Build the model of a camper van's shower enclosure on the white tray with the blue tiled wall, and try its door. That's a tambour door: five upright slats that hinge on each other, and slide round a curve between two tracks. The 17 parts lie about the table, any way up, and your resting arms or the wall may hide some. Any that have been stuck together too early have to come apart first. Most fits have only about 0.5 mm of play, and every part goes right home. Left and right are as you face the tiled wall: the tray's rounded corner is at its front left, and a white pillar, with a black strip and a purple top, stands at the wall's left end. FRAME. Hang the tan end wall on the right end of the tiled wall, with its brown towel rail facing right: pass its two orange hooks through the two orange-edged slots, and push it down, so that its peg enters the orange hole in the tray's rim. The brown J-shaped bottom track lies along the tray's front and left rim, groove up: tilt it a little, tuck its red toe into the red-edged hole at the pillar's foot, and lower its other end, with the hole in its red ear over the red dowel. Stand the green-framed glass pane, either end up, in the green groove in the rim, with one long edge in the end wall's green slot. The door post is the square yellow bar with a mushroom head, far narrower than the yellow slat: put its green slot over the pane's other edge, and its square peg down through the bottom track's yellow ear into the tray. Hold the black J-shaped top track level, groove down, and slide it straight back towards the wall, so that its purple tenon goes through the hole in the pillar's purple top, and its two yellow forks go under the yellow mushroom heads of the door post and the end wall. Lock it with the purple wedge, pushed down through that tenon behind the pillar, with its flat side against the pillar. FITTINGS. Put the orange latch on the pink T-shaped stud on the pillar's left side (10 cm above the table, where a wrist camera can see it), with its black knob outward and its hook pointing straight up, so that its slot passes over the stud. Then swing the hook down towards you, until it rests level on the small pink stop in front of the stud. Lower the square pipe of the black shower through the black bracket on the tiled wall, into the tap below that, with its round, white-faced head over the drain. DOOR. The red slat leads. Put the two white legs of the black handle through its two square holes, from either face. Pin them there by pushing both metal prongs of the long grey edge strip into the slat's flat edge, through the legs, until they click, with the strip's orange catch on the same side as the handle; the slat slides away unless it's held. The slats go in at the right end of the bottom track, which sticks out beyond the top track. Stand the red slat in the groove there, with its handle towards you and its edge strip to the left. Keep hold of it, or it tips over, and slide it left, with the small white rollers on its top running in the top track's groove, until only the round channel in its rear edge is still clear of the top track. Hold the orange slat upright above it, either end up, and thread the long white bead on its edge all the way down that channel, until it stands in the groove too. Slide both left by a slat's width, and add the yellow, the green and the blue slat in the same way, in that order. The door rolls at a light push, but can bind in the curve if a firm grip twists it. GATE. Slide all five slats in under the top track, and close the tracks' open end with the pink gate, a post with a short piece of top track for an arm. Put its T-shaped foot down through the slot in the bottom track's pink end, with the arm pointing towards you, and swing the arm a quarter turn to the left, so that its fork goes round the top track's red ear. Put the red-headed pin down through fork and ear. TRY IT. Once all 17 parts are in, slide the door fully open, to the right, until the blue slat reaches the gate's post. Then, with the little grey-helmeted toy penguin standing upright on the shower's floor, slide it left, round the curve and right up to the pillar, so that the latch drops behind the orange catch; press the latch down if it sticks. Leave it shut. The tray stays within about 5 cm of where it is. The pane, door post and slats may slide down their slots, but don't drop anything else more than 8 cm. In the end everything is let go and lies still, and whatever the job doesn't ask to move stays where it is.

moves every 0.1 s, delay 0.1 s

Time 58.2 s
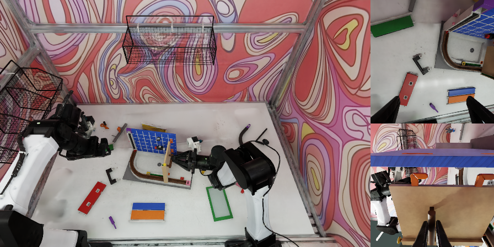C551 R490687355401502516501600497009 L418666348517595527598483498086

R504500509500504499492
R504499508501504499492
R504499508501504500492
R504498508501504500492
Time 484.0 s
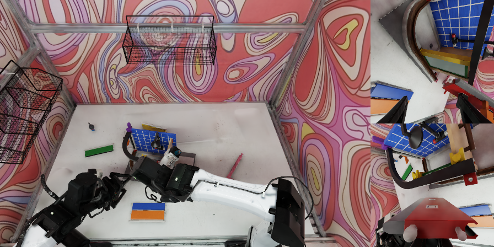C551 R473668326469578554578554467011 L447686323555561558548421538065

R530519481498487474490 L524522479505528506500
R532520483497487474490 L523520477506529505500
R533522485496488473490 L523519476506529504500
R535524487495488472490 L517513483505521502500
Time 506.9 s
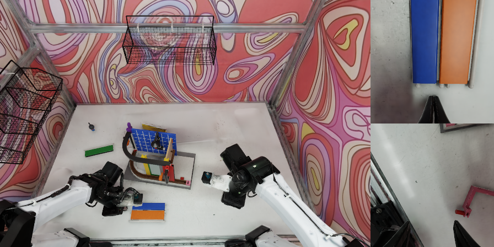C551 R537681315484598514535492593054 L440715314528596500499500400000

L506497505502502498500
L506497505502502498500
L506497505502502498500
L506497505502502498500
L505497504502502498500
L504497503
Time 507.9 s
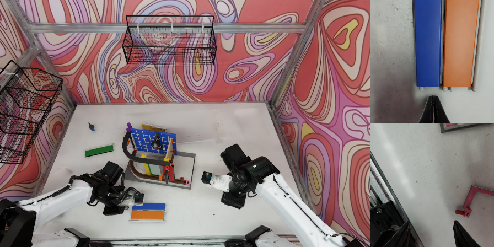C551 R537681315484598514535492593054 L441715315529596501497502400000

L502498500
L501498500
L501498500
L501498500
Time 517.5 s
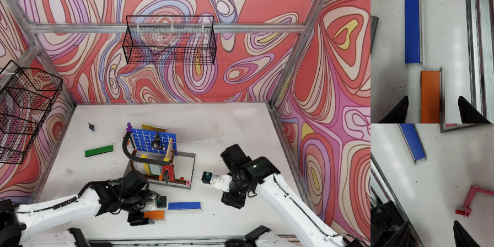C551 R538681315484598514536492593054 L470704307550587502499502400064

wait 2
L504508500
L508516500501501499500
L510520500
L512520503
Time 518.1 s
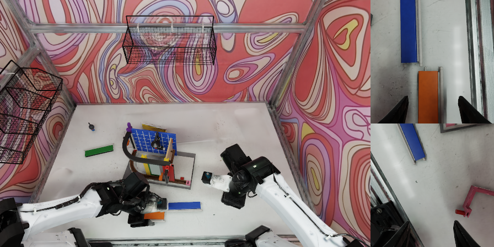C551 R538681315484598514536492593054 L470710305548588500497501400064

L514514506502499497500
L515511507503499496500
L513509506502499497500
L511507506502499497500
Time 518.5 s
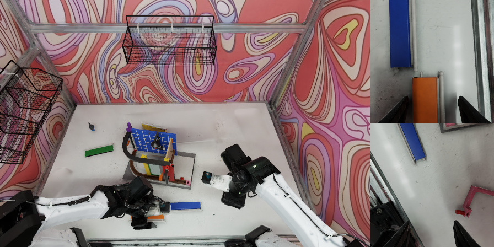C551 R538681315484598514536492593054 L472714305549587500497502400064

L509503506502499498500
L507501505
L505501503
L504501503
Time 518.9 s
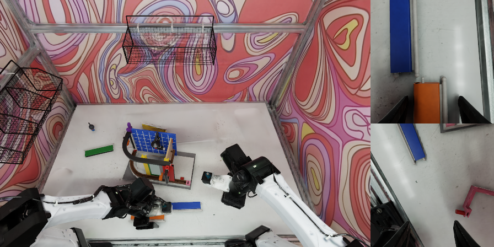C551 R538681315484598514536492593054 L473714306550587501497503400064

L504501503500499499460
L503501502500499499460
L502500502500500499460
L502500501500500499460
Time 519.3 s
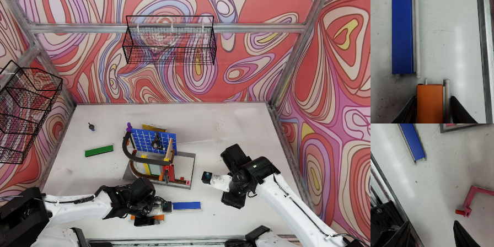C551 R538681315484598514536492593054 L474714306550587502498504400043

L502500501500500499460
L502500500500501499460
L501494500
L501488500
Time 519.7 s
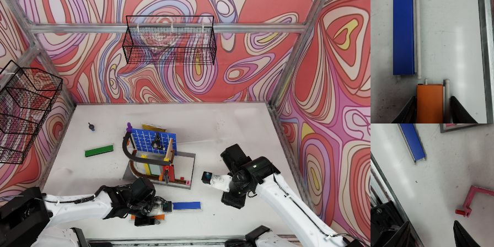C551 R538681315484598514536492593054 L474714307550586502498504400043

L501477499
L501466498
L501468499
L500477499
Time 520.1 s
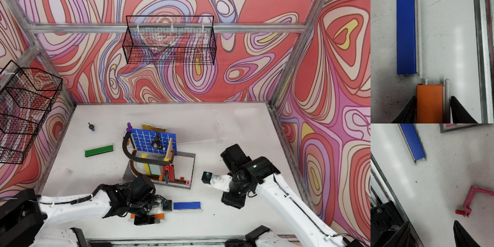C551 R538681315484598514536492593054 L475708307551586503498505400043

L497490496
L496494495
L499492497
L500492499
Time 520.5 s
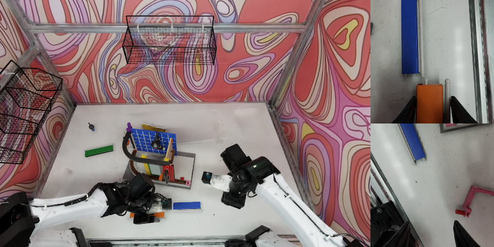C551 R538681315484598514536492593054 L474708306550587502498503400043

L501491499
L503492500
L502495500
hold
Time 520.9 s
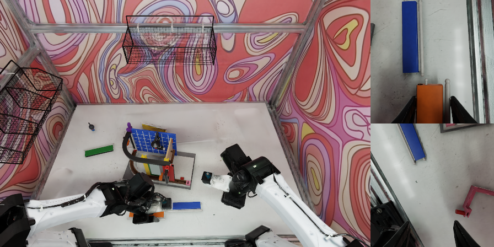C551 R538681315484598514536492593054 L474706307550586502498504400043

hold
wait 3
L498496504498495498490
L496492507496490497490
L494487510493484495490
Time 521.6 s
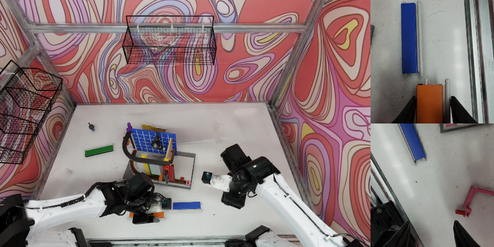C551 R538681315484598514536492593054 L474705307551586502499503400043

L492484512490479494490
L492484511488477495490
L493484510486476495490
L494483510485476495490
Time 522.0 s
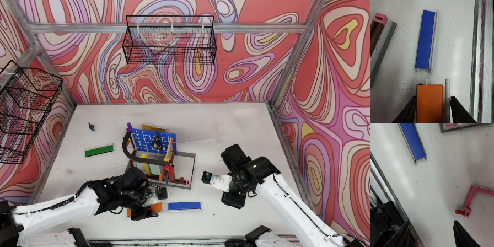C551 R538681315484598514536492593054 L472700310556583506518495402043

L493483511485475495490
L493482511484475495490
L493482511484476496490
L493482511483476496490
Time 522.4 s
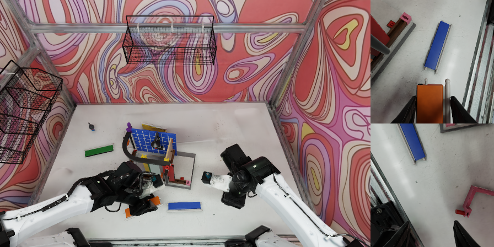C551 R538681315484598514536492593054 L470693315559580509541479411043

L493483510483476496490
L492483509483476495490
L492483509483476495490
L492483509483476495490
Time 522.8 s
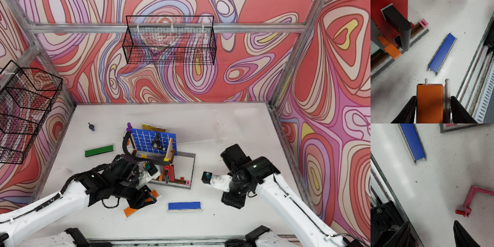C551 R538681315484598514536492593054 L468688318561579511558465426043

L492483509483476495490
L491485509483476495490
L491485509483476495490
L491486509483476495490
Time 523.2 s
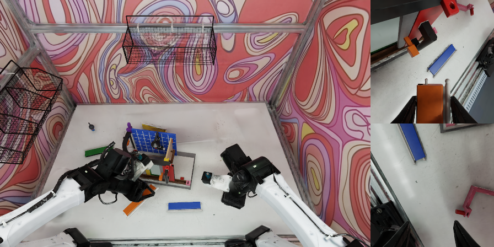C551 R538681315484598514536492593054 L465683321562577513569455443043

L492486509482477495490
L491486509482477495490
L491486509482477494490
L491487508482477494490
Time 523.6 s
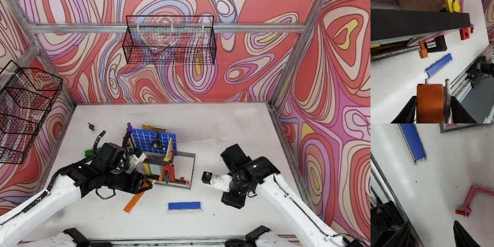C551 R538681315484598514536492593054 L463678325563576515576443470043

L491487508482477494490
L491486508482477494490
L491485509483477494490
L491485509483477494490
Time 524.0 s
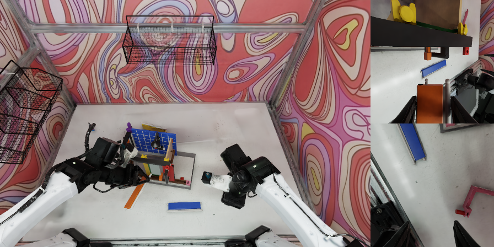C551 R538681315484598514536492593054 L460673327564575517576436495043

L491486508482477493490
R487493504502501501500 L491488508482477493490
R475486508503503502500 L490489508482477494490
R475485509504503502500 L493493505486483495490
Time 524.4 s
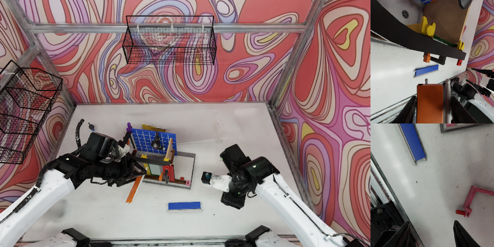C551 R534680314484598514534492594054 L458669329565573520571432520043

R471479514506507504492 L493494505488485496490
R469477515507509504492 L493497504488486496490
R461473517508510505500 L492496505487485496490
R458472518510512506495 L493495506487484496490
